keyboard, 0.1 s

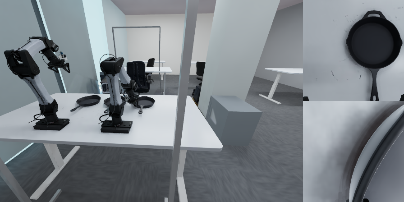R -137 461 961, 24 91 34, 52 -41 75, 14. L -722 159 975, 3 87 49, 100 0 -6, 94. Camera 487, 0 40 92, 100 0 0

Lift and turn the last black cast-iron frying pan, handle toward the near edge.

R> r3 w1 z22
